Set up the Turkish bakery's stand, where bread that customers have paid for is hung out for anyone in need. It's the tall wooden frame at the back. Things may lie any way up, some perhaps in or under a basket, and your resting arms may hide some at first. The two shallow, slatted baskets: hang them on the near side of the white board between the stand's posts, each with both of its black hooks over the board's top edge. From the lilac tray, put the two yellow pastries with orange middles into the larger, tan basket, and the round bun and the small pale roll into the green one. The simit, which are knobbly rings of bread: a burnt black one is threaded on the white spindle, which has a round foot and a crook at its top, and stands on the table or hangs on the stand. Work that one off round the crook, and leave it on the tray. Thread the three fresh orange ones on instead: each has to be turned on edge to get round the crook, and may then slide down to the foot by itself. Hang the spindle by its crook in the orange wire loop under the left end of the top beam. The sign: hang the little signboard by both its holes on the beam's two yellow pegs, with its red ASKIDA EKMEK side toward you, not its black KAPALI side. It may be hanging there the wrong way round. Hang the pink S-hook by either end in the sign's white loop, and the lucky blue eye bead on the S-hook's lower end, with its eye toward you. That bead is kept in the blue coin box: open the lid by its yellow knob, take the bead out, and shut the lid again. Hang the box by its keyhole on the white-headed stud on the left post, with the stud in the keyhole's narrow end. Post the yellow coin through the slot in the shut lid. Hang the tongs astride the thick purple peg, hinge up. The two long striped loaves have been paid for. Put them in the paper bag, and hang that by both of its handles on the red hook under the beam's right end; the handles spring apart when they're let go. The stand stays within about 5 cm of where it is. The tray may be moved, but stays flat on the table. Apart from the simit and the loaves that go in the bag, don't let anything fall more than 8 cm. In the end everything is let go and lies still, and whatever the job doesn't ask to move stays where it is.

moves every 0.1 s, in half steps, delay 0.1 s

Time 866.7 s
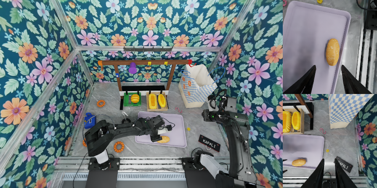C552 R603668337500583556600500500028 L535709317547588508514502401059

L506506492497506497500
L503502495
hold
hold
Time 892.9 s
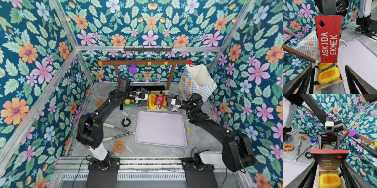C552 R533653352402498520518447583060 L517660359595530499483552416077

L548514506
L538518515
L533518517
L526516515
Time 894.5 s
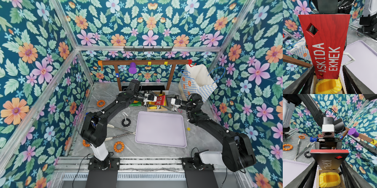C552 R534654353403499523520448583060 L529663359595532499482551416064

R496494495 L509504508500500500492
R496494493 L508498504502500499492
R496492493 L504496501502500499492
R496494493 L504494499502500499492
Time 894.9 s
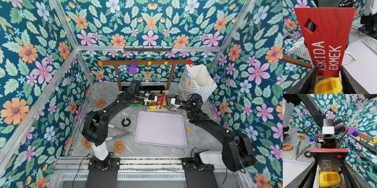C552 R534654354403499524521449583060 L530665360595532499482550415053

R495494491502494499500 L502494499502500499492
R495496491500494500500 L502494499502500499492
R495498491500494500500 L500494500502500499492
R495498491500494500500 L499494503502500499492
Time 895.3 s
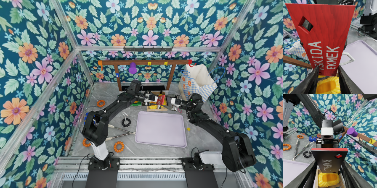C552 R534654354403498525522448582060 L531665359595532499482550415043

R495500491497494499500 L497492503502500499492
R495500491497494499500 L497492505504500499492
R497502490497494499500 L497492505504498499492
R497506490496494499500 L497494505504498499492
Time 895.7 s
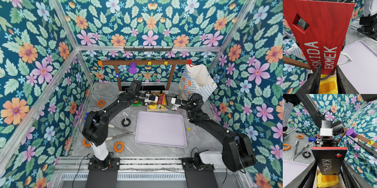C552 R534653354403498525522446581060 L531665359595532498481549415033

R497508490496494499500 L496496508504498499492
R497510490495494497500 L496496508504498499492
R497510490493494498500 L497494509506498498492
R497512490493494498500 L500494508506498498492
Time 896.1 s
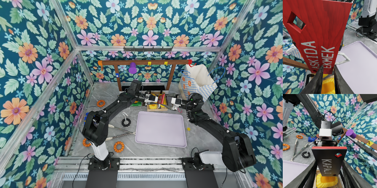C552 R534652354403497524522445581060 L531665358595532497481548415024

R497512490491494499500 L500496508506496498492
R497514490491494499500 L499496511506496500492
R497516490491494499500 L499496511506496500492
R497518490489494497500 L499496511506496500493
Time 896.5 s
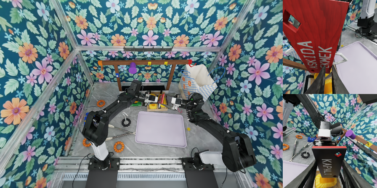C552 R534651354403497524522444580060 L531665357595532495480548415014

R497518490489494497500 L498494513508496500495
R497518490489494497500 L498492515508494498495
R498518492489496499500 L498494515508494498495
R510508518496512501500 L497504499
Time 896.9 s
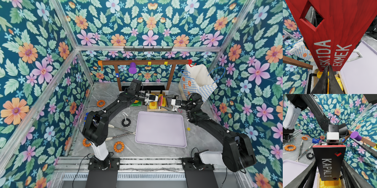C552 R532653350401499515514447584060 L531663360595532501483552416002

R513506529500518500500 L496510489494504502500
R512502532503520501500 L496514487490504503500
R512498530504518501500 L497514484490504503500
R511498528504516501500 L497514484490504503500
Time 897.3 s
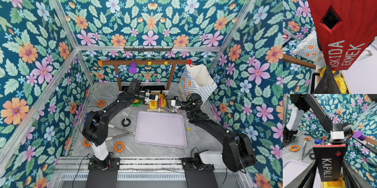C552 R532654349401499514512450586060 L531662361595531502484555418000

R509496522504514501500 L498512486490504503500
R507496517504510501500 L496510489492504502500
R504498511504506501500 L497508490494504502500
R502498506 L498504494
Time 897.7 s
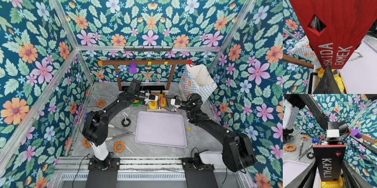C552 R533654352402499519517449585060 L531664360595532501483552416000

L501502496
hold
hold
hold
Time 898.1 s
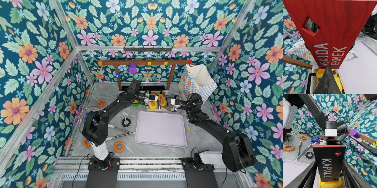C552 R533654352402499520518448584060 L531664359595532499482550415000

hold
hold
hold
hold
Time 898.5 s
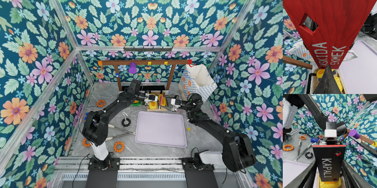C552 R533653352402498520518448583060 L531664359595532499482551416000

L501494502504504492540
L500486500506508486540
L502488499505510482540
L501488502503510482540
L500492506501508483533
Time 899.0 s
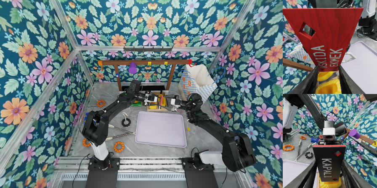C552 R533653352402498520518448583060 L531663358596527496481553418056

L499494509500506485514
L498498507498506488500
L498498507496504489500
L498498507496504489500
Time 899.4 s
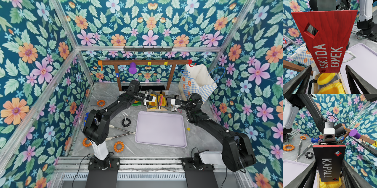C552 R533654352402498520518448584060 L531663359597521492481555418079

L498500507497504490500
L499498509499504490500
L498498507499504490500
L498500507497504490500
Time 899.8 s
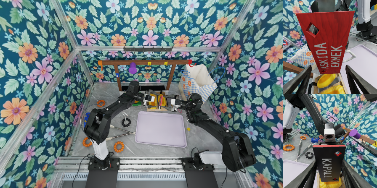C552 R533654352402498520518448584060 L531663359598516489481555419079

L498502507497504490500
L497502509495502491500
L497502509496500493500
L497500509496500493500
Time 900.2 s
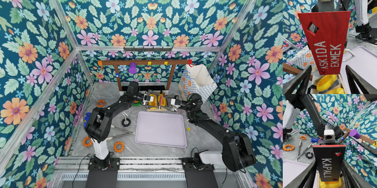C552 R533654352402498520518448584060 L531663359598512486481555419079

L499498509498500494500
L499500509498500494500
L497502509498500494500
L497504509496500495500
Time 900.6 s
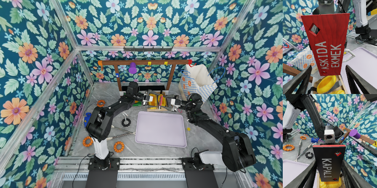C552 R533654352402498520518448584060 L531663359598509484482556419079

L497504509496500493500
L497502509496500493500
L497500509498500492500
L497504511492498496500
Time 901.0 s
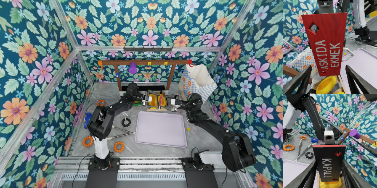C552 R533654352402498520518448584060 L531664359598506482482556419079

L497510511489496499500
L497512511487496500500
L497510511490496501500
L497508511492496500500
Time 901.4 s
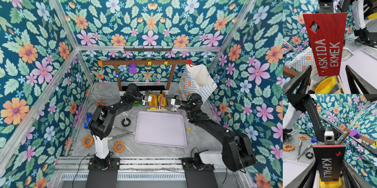C552 R533654352402498520518448584060 L530664359598504480481554418079

L497504511494494500500
L497504511496494501500
L498506513496494501500
L499506511496494501500
